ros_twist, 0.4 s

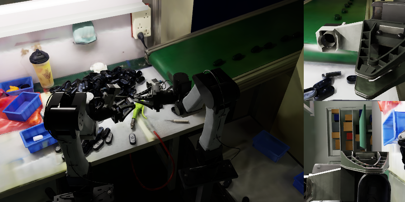R 282 -22 183, 21 98 -1, -3 -1 -100, 17. L 283 10 165, 30 -95 -3, -95 -30 4, 56. Camera -576 127 935, 73 -18 -66, -24 -97 0

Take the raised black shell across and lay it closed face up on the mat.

right_twist: {linear: {x: -0.011, y: -0.067, z: -0.011}, angular: {x: -0.30, y: -0.14, z: -0.17}}
right_gripper: {position: 0.017}
left_twist: {linear: {x: -0.007, y: 0.021, z: -0.003}, angular: {x: 0.35, y: 0.10, z: 0.04}}
left_gripper: {position: 0.052}
